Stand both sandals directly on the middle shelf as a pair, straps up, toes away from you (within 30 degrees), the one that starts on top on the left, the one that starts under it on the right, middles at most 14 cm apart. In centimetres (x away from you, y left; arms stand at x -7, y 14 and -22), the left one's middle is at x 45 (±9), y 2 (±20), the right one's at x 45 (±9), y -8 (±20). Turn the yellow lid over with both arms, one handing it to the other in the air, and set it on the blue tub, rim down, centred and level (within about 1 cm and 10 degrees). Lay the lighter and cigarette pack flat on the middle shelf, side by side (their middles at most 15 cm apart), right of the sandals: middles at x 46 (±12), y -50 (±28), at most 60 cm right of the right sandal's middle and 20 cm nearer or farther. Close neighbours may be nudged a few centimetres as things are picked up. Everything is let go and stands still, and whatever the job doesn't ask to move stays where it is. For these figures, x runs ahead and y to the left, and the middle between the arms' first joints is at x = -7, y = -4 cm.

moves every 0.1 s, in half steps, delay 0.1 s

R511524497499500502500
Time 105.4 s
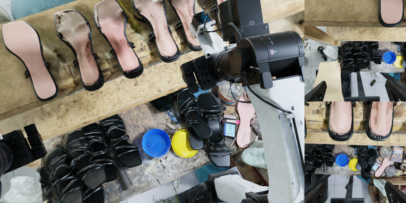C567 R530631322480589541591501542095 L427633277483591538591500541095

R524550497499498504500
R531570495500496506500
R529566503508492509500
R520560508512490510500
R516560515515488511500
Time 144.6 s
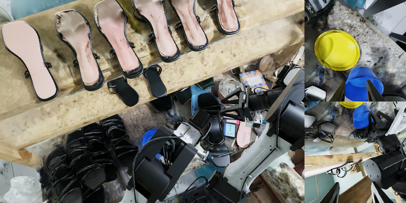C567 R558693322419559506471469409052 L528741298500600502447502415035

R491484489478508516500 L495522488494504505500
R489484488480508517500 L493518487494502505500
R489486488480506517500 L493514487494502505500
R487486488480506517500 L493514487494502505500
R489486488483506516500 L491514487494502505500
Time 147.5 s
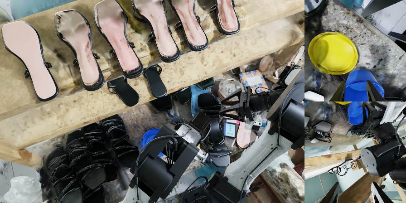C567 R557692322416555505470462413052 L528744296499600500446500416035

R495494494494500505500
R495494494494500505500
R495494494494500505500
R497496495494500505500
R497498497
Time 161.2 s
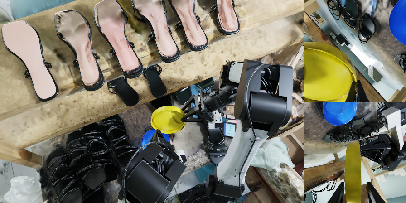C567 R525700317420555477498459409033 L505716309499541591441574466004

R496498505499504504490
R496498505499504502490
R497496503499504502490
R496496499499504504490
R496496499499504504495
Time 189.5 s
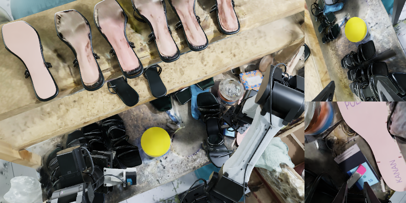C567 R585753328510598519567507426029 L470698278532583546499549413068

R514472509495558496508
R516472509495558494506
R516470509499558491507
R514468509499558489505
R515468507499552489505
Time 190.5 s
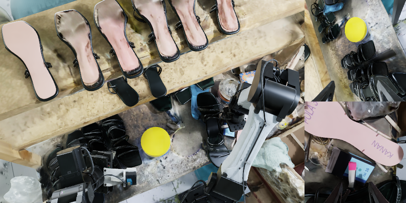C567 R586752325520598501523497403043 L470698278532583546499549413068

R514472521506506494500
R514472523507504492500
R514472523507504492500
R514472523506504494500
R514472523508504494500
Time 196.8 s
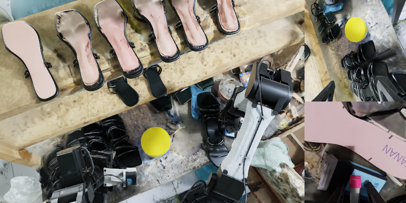C567 R586762327521598503522498402035 L470698278532583546499549413068

R510498503501502496494
R510498503501502498494
R508498502501504498494
R508498502501502498494
R508498500501502498494
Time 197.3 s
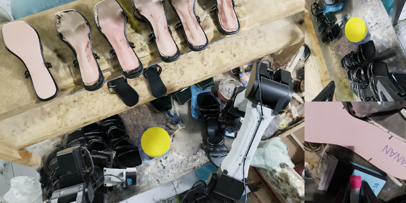C567 R587762327522598503522498402025 L470698278532583546499549413068

R508498500501502498494
R508498500501502498494
R508498500501502498494
R508498500501502498494
R508498500501502498494
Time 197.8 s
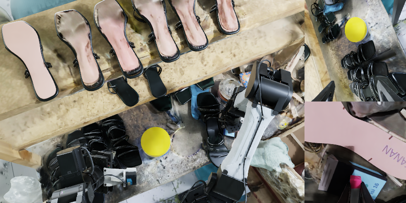C567 R587762327522598503521498402016 L470698278532583546499549413068

R506498502501502498495
R506498502501502498495
R513496506501500496507
R524494510
R532492510
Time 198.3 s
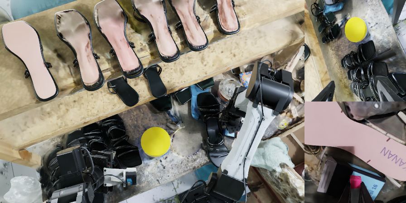C567 R588762327523597503520498402016 L470698278532583546499549413068

R532492510
R524492505
R514494502
R512496502
R514494502
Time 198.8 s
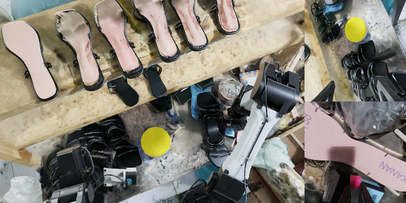C567 R594761329524597503519499402016 L470698278532583546499549413068

R518494503
R513494504
R507496504
R501496503
R499498502
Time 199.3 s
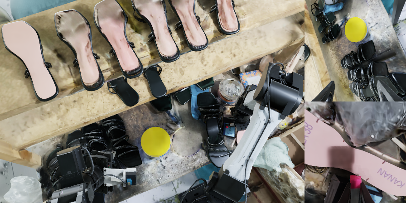C567 R596761329524597503519498402016 L470698278532583546499549413068

R497498501
R499498504
R499498504
R499498504
R497498503
R499498504
R499498504
R499498504
R497498503
R497498503
R492498506501488503500
R485498508503478505500
R482498511505466506500
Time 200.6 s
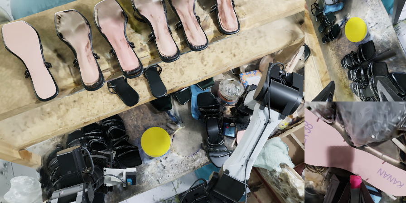C567 R596761329523597503523497403016 L470698278532583546499549413068

R481498515505456506500
R483494520507450504500
R488492526508446502500
R487490527508446502500
R489488528510446503500
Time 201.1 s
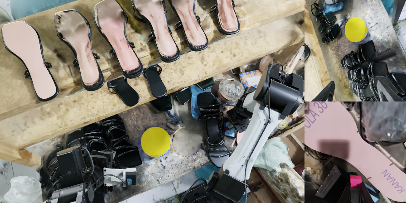C567 R593762329519598508549498413016 L470698278532583546499549413068

R489488530510446503500
R487488527510444503500
R481498519507444504500
R474510509505442506500
R474510509505442506500
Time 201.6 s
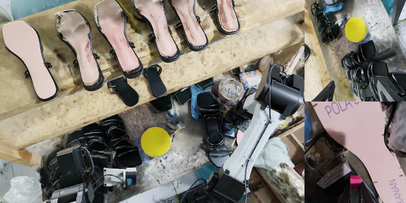C567 R591762331513598514574500432016 L470698278532583546499549413068

R474510509505444506500
R475508513505444504500
R473508519506444506500
R472512516506446506500
R472516515506450508500
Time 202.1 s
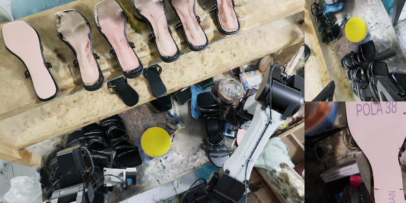C567 R591762332510598518591498458016 L470698278532583546499549413068

R474516511505462510500
R475518507505472510500
R474518504505480512519
R474516502503486511519
R476512503503492509512
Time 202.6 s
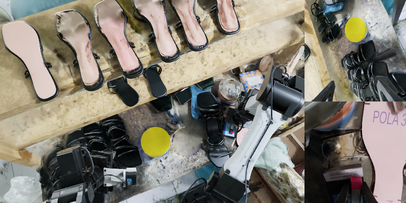C567 R592763333508598520596499471033 L470698278532583546499549413068

R468512503503492511500
R468512503503492511500
R468512503503492511500
R470500503512494508500
R471486506522494505500
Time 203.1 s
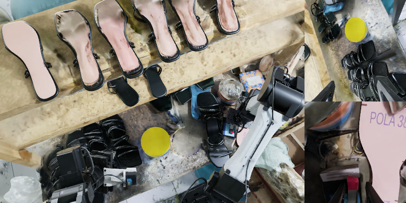C567 R592763333508598520596498471034 L470698278532583546499549413068

R468490496526494504500
R467494492525494506500
R473496494524494503500
R476498495522494503500
R484498503518494502500
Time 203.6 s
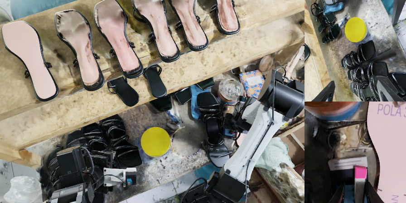C567 R588763329508595531596501473034 L470698278532583546499549413068

R490496505525496499500
R487494500530496497500
R487492500530496497500
R491490503530496497500
R491490503530494497500
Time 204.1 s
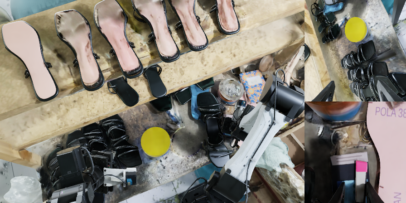C567 R587762328511590543596501473034 L470698278532583546499549413068

R491490508524494497500
R493490510517494499500
R493490510511494499500
R493490510510496501500
R493492510510496503500
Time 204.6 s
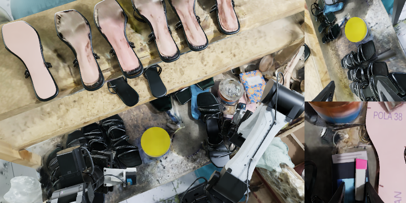C567 R587762328512586549596501473034 L470698278532583546499549413068

R491492510508496502500
R491492510508496502500
R491492510508496502500
R491492510508496502500
R491492510508496502500
R491492510508496502500
R491494508508496502500
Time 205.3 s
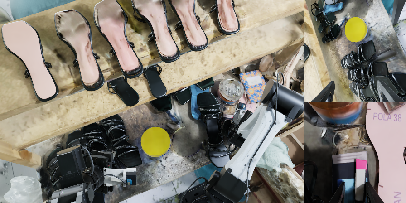C567 R587762328512585550596502474034 L470698278532583546499549413068

R494496506506496502500
R494498505
R497498503
hold
hold
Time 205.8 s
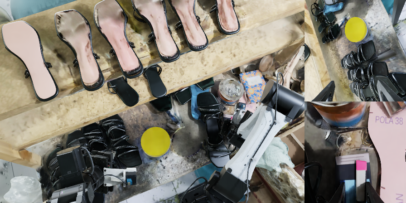C567 R586761329511584552597503475034 L470698278532583546499549413068

hold
R502500501
R504500501
R508502500
R511504499
R509504499
R505506497
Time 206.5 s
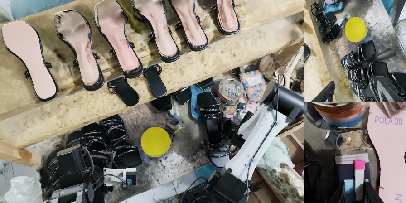C567 R587762328511584553597503475034 L470698278532583546499549413068

R503504499497500501495
R501504498497500501495
R499504496497502501494
R499504496497502501494
R499504496497500501494
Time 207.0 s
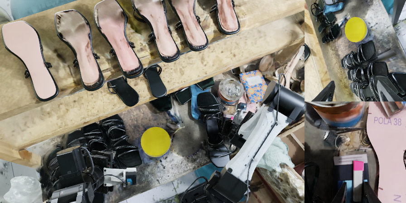C567 R588762328511584553597503476026 L470698278532583546499549413068

R501504498497500501494
R501504496497502501494
R499504496497502503494
R499504496497502501494
R499504496497500501494
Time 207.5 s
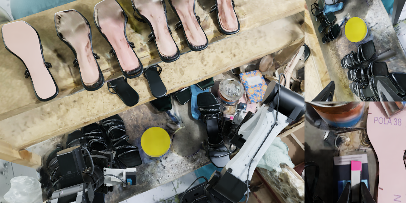C567 R588762328511584553597503476016 L470698278532583546499549413068

R501504496497500501494
R501504496497502501495
R499504496497502501495
R499496496497502503507
R501486496
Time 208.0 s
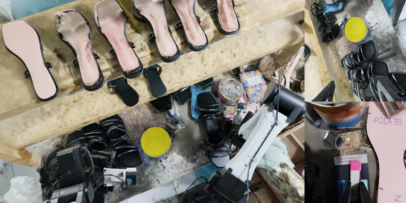C567 R588762328511584553597503476015 L470698278532583546499549413069

R501468498
R504448501
R506426506
R511414512
R510420509
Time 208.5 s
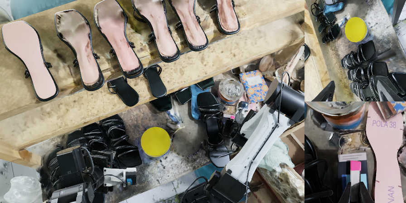C567 R587753328510584553597503476015 L470698278532583546499549413069

R505434504
R499464496
R499482496
R499492496
R501492498
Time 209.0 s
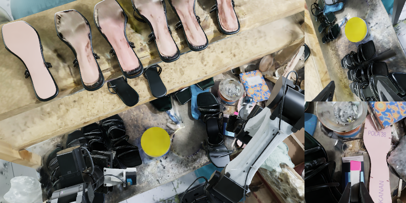C567 R587746328510585552597504476015 L470698278532583546499549413069

R504490501
R505488504
R505488504
R507488504
R507488504
R507488504
R506488506
R506488506
R506488506
R502454513505498497500
R499422523508496496500
R490392539514490496500
